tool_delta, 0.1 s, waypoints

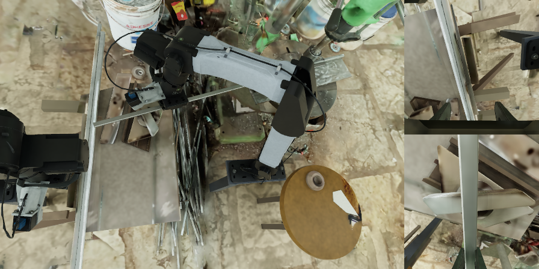R 53 637 311, -7 99 -8, -41 5 91, 13. L -187 608 94, 1 100 1, -100 1 7, 57. Camera 747, 24 91 33, 97 -25 0

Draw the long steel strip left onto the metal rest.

R553506496497500502487 L504506505497501500501
